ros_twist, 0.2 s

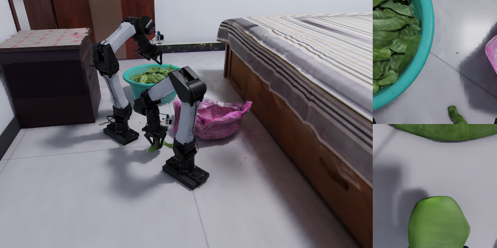R 3 -36 56, 2 -6 -100, 17 -98 6, 38. L 280 270 328, 50 0 -86, -3 -100 -2, 95. Camera -697 -878 797, 63 59 -50, 68 -73 0

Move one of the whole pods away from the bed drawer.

right_twist: {linear: {x: -0.023, y: 0.035, z: -0.053}, angular: {x: 0.01, y: 0.00, z: 0.13}}
right_gripper: {position: 0.035}
left_twist: {linear: {x: 0.000, y: 0.000, z: 0.000}, angular: {x: 0.00, y: 0.00, z: 0.00}}
left_gripper: {position: 0.095}
